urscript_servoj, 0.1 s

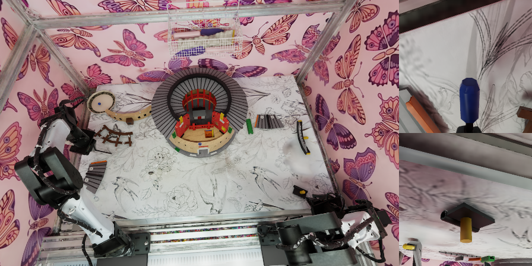R joints -83 62 28 -57 -34 80, 110 -417 67, 55 8 -83, -26 96 -7, 23. L joints 22 125 97 -62 -1 -51, 381 466 52, 1 2 -100, 96 -28 0, 4. Camera 25 7 869, 44 -2 -90, -6 -100 -1
servoj([-1.4468, 1.0829, 0.4889, -0.9993, -0.5911, 1.4043]) # right
rq_move(191) # right
servoj([0.3884, 2.1736, 1.6982, -1.0828, -0.0226, -0.8827]) # left
rq_move(245) # left

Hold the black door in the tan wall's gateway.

rq_move(192) # right
servoj([0.3860, 2.1752, 1.7051, -1.0856, -0.0279, -0.8852]) # left
rq_move(255) # left
